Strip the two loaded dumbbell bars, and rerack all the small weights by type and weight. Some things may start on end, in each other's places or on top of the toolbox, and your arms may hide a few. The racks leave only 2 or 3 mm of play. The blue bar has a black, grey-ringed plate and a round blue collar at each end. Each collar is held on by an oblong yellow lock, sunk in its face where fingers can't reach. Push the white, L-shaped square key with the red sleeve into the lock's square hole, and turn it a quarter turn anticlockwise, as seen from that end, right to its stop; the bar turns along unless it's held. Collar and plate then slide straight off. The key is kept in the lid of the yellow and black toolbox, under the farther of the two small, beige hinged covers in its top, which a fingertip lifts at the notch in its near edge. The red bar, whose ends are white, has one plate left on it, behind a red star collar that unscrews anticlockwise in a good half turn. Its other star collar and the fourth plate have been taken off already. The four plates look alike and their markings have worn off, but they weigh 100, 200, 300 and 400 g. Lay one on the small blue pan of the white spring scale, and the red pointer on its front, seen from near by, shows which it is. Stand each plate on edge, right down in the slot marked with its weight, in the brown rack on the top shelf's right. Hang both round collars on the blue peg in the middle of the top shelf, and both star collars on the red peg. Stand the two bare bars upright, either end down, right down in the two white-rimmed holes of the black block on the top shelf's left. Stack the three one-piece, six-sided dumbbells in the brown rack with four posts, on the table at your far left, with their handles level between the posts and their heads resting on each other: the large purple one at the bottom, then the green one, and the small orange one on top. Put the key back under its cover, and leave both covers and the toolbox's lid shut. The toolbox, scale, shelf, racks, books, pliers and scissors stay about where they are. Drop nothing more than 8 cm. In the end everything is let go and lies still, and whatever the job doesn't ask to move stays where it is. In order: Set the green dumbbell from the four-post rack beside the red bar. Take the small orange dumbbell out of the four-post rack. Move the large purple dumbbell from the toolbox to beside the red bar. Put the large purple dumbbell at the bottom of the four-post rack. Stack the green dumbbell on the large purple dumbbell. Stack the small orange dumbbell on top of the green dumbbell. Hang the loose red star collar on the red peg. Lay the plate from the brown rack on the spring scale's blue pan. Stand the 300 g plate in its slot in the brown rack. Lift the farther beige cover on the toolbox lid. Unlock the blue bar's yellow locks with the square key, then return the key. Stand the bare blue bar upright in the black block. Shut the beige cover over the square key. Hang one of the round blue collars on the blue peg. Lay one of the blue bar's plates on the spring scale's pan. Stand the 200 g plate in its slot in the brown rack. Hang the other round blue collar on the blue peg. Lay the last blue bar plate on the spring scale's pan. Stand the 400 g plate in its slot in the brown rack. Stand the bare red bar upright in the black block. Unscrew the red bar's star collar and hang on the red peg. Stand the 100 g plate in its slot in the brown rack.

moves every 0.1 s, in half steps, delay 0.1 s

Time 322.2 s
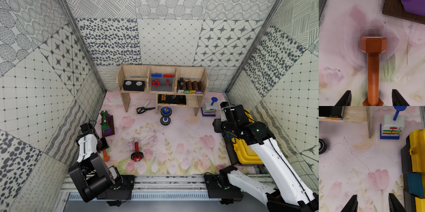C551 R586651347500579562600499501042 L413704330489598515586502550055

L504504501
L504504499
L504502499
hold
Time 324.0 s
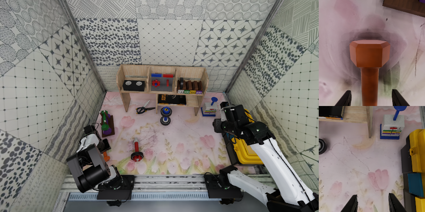C551 R586651347500579562600499501042 L414713331492599514586500551055

L495510504
L496506501
L496502499498500501460
L496502499498498501460
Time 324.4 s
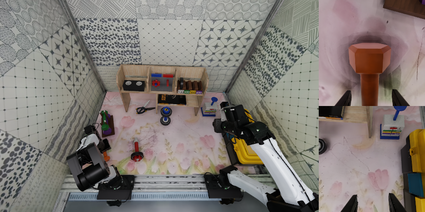C551 R586651347500579562600499501042 L414715332492599514586500551037

L495502497498498501463
L496500499498500501480
L496500499498500501481
L496500501498500501481
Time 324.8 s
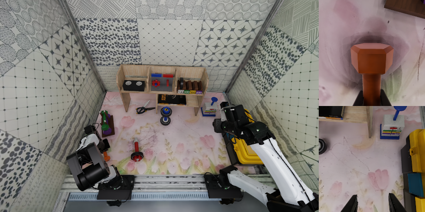C551 R586651347500579562600499501042 L413715332492599513586500551020

L497500499
L499480496
L502458493
L507424489495500497490
L510394486495502497490
L511366494
L515354493497506497490
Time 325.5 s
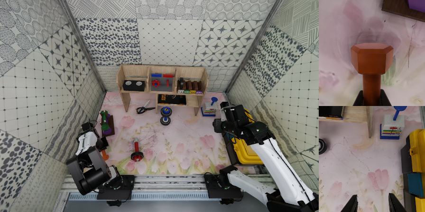C551 R586651347500579562600499501042 L414705331493599512586500551020

L515352499494508494490
L512354505491508492490
L507360521494510496490
L502370533497512497490
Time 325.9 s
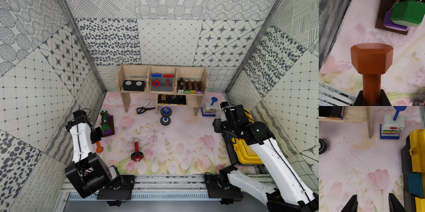C551 R586651347500579562600499501042 L412678337492599514587500549020

L496400564504516501490
L490424592507518502490
L491466621507522502490
L489490640506524500490
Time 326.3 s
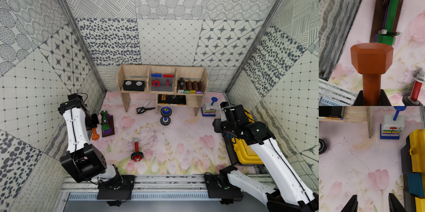C551 R586651347500579562600499501042 L409665352492598517591500542020

L488502649506522500490
L482502657511520501490
L486518624509516501490
L492538587504512501490
